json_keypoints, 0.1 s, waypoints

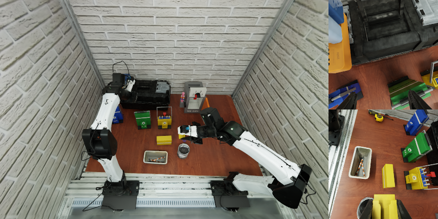R 202 -34 266, 17 74 -65, 97 0 26, 29. L 482 275 264, 62 -15 -77, -28 -96 -4, 65. Camera -117 68 885, 62 0 -78, 0 -100 1
{"right": {"points": [181.8, -123.4, 343.8, 178.4, -34.4, 259.7, 225.9, -34.2, 272.3]}, "left": {"points": [407.4, 293.0, 356.2, 470.1, 234.4, 262.2, 494.3, 316.1, 266.0]}}

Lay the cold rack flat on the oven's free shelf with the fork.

{"right": {"points": [181.8, -102.2, 348.3, 206.2, -26.1, 258.2, 224.6, -25.5, 266.0]}, "left": {"points": [363.9, 255.6, 376.8, 415.5, 192.5, 280.1, 449.0, 264.5, 283.7]}}
